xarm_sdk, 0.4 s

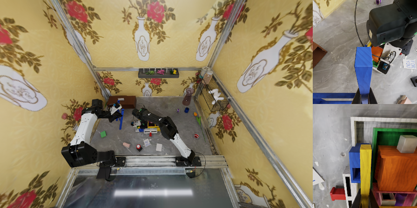R 281 64 63, 0 0 -100, 100 4 0, 10. L 293 245 253, 39 -63 -67, -85 -52 0, 10. Camera -134 -53 893, 65 0 -76, 0 -100 -1
right.set_servo_cartesian([280.7, 63.7, 63.3, -179.9, 0.0, 92.2])
right.set_gripper_position(88)
left.set_servo_cartesian([292.7, 245.1, 253.0, 179.8, -47.8, -58.3])
left.set_gripper_position(86)

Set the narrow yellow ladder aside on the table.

right.set_servo_cartesian([281.3, 54.8, 106.9, -180.8, -1.9, 93.1])
right.set_gripper_position(0)
left.set_servo_cartesian([292.8, 245.1, 253.0, 179.9, -47.8, -58.4])
left.set_gripper_position(0)
